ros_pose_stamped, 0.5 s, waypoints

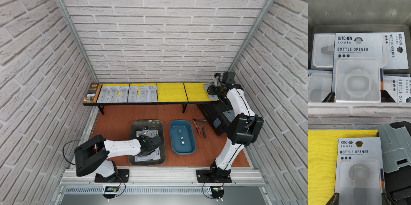R 520 -366 230, 67 4 -74, 4 -100 -1, 52. L 204 108 51, 58 3 -82, 4 -100 -1, 50. Camera -124 61 886, 63 -1 -78, 0 -100 1
right_pose: {position: {x: 0.5203, y: -0.3664, z: 0.2302}, orientation: {x: -0.932, y: -0.016, z: -0.361, w: 0.013}}
right_gripper: {position: 0.0518}
left_pose: {position: {x: 0.2035, y: 0.1081, z: 0.0511}, orientation: {x: -0.953, y: -0.015, z: -0.303, w: 0.012}}
left_gripper: {position: 0.0497}

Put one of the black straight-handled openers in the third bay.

right_pose: {position: {x: 0.5205, y: -0.3663, z: 0.2442}, orientation: {x: -0.933, y: -0.012, z: -0.361, w: 0.012}}
right_gripper: {position: 0.0479}
left_pose: {position: {x: 0.2034, y: 0.1085, z: 0.0510}, orientation: {x: -0.953, y: -0.015, z: -0.303, w: 0.013}}
left_gripper: {position: 0.0591}
